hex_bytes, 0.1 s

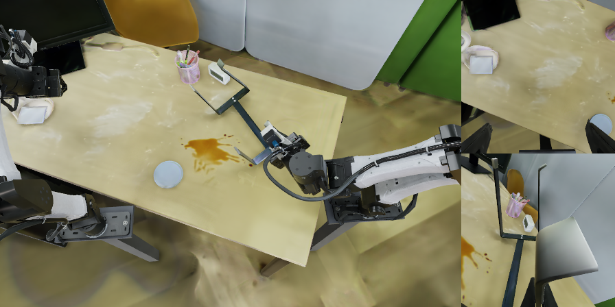R 97 764 419, -43 17 89, 74 -49 46, 4. L -475 648 484, -1 88 48, 100 -1 5, 92. Camera 955, -2 91 42, 100 2 0

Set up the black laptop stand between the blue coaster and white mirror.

88179D82B81D852722FFF800800800800800800000
